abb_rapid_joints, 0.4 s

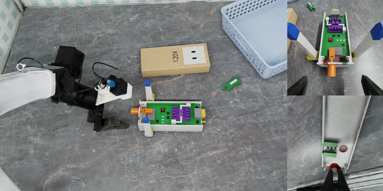R joints -37 76 45 -59 -1 -20, 156 -423 70, 0 1 -100, -31 -95 -1, 8. L joints -9 104 55 -31 50 78, 300 132 65, 1 -77 -63, -100 -1 -1, 89. Camera -1 5 713, 47 11 -88, 6 -99 -9
T_ROB_R: MoveAbsJ [-37.5,75.7,44.6,-59.1,-0.9,-19.5], vmax, fine, tool0;
T_ROB_R: g_MoveTo 8.0;
T_ROB_L: MoveAbsJ [-8.9,103.7,54.9,-31.1,49.7,77.9], vmax, fine, tool0;
T_ROB_L: g_MoveTo 89.0;

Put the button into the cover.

T_ROB_R: MoveAbsJ [-40.7,78.8,46.4,-57.2,-0.7,-16.4], vmax, fine, tool0;
T_ROB_R: g_MoveTo 1.7;
T_ROB_L: g_MoveTo 89.6;
